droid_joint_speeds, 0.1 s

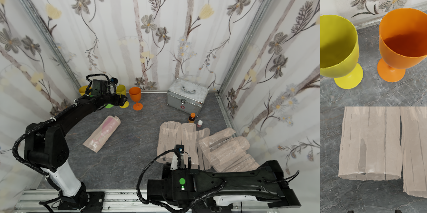R joints 90 69 59 -78 43 96, 113 -125 188, 67 0 -74, -9 -99 -8, 36. L joints -10 107 86 -19 10 5, 513 184 191, 69 -30 -66, -37 -93 4, 93. Camera -55 -62 797, 63 -1 -78, -1 -100 0

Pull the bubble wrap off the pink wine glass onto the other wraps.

[0.00, 0.00, 0.00, 0.00, 0.00, 0.00, 0.61, 0.19, 0.31, 0.89, -1.41, 0.10, 0.32, 0.00]
